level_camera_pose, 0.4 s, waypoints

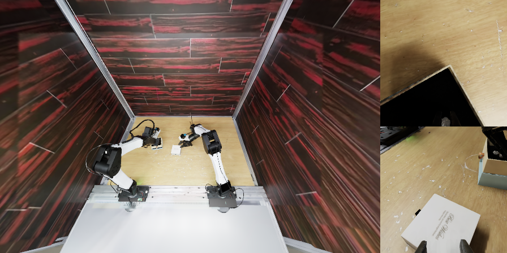R -86 820 450, -83 39 -40, -43 1 90, 33. L -292 826 495, 17 86 48, 95 -1 -31, 10. Camera 893, 0 78 63, 100 1 0
R478705363417539460457501590033 L427707374517586548595499469010

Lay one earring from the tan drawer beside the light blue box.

R478705363417539460457501590032 L427694366508585552599500485008
